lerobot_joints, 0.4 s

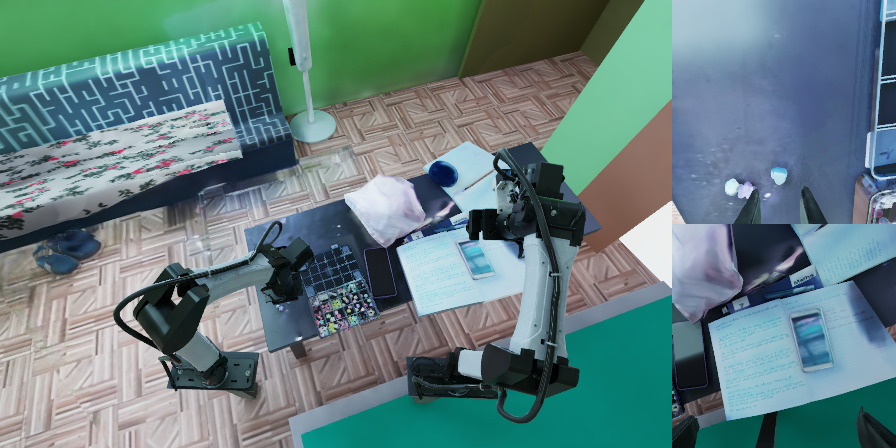R joints -12 78 99 -84 -6 -11, 277 -349 310, 47 1 -88, 2 -100 0, 92. L joints -41 93 52 -49 0 -54, 199 138 31, 2 -2 -100, 23 -97 2, 21. Camera -142 -20 993, 52 2 -85, 3 -100 -1
{"right_j1.pos": -12.1, "right_j2.pos": 77.8, "right_j3.pos": 99.2, "right_j4.pos": -84.5, "right_j5.pos": -6.0, "right_j6.pos": -11.4, "right_grip.pos": 100, "left_j1.pos": -40.7, "left_j2.pos": 92.8, "left_j3.pos": 52.5, "left_j4.pos": -48.6, "left_j5.pos": 0.4, "left_j6.pos": -53.8, "left_grip.pos": 23}

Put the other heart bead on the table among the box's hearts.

{"right_j1.pos": -12.1, "right_j2.pos": 77.8, "right_j3.pos": 99.2, "right_j4.pos": -84.5, "right_j5.pos": -6.0, "right_j6.pos": -11.4, "right_grip.pos": 100, "left_j1.pos": -40.5, "left_j2.pos": 94.9, "left_j3.pos": 52.3, "left_j4.pos": -47.9, "left_j5.pos": 0.4, "left_j6.pos": -53.6, "left_grip.pos": 23}
